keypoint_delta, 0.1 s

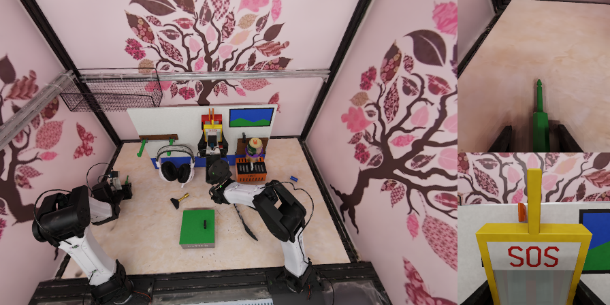R -57 504 537, -4 -33 94, 100 2 5, 70. L -517 805 480, -18 49 85, 98 0 20, 42. Camera 817, 1 75 66, 100 -1 0

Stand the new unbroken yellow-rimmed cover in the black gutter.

R499516504513502500478499500 L500500500504500501496500499
